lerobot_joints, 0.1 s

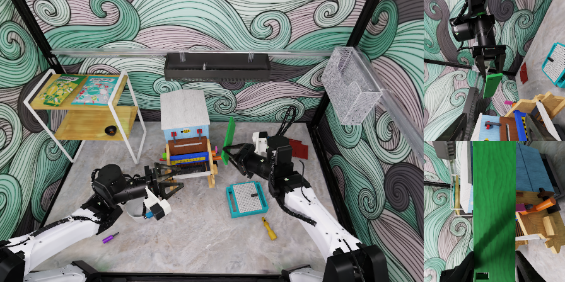R joints 14 73 50 0 -36 67, 348 -115 266, 59 75 -30, -4 -34 -94, 44. L joints -26 70 31 37 45 82, 255 38 267, 30 -95 -2, -16 -3 -99, 66. Camera -124 -68 885, 65 1 -76, 1 -100 0
{"right_j1.pos": 14.2, "right_j2.pos": 73.4, "right_j3.pos": 50.1, "right_j4.pos": 0.4, "right_j5.pos": -36.3, "right_j6.pos": 66.8, "right_grip.pos": 48, "left_j1.pos": -26.2, "left_j2.pos": 69.6, "left_j3.pos": 31.0, "left_j4.pos": 36.6, "left_j5.pos": 45.0, "left_j6.pos": 81.6, "left_grip.pos": 72}

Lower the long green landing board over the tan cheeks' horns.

{"right_j1.pos": 15.6, "right_j2.pos": 69.0, "right_j3.pos": 46.2, "right_j4.pos": 7.0, "right_j5.pos": -44.6, "right_j6.pos": 74.3, "right_grip.pos": 0, "left_j1.pos": -22.6, "left_j2.pos": 71.4, "left_j3.pos": 34.1, "left_j4.pos": 38.9, "left_j5.pos": 56.2, "left_j6.pos": 85.5, "left_grip.pos": 72}
